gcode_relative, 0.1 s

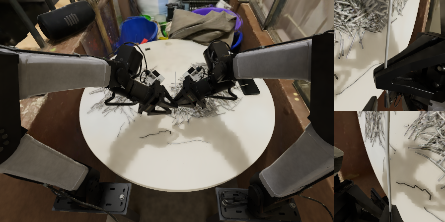R 277 2 116, -1 81 -59, -2 -59 -80, 3. L 245 12 128, -1 -81 -58, 2 -58 81, 32. Camera -84 -2 549, 60 5 -80, 5 -100 -3

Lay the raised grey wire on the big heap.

T1 G91 G1 X15.5 Y-10.4 Z-2.0 A-4.0 B0.5 C-1.5 S0.0
T2 G91 G1 X-0.7 Y5.4 Z2.0 A1.1 B-0.8 C-1.4 S32.9
